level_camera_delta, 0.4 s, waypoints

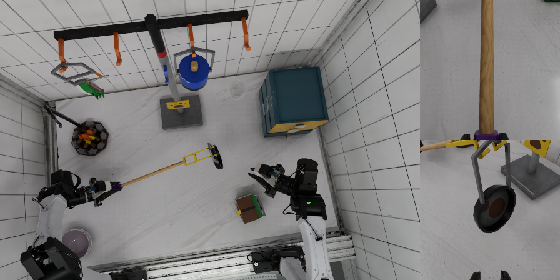R 148 947 71, -80 48 37, 44 4 90, 17. L -344 1068 27, 84 47 26, 30 -2 -95, 20. Camera 1164, 0 98 19, 100 0 0

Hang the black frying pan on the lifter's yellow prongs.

R601521464474565476501 L500500499499500500489
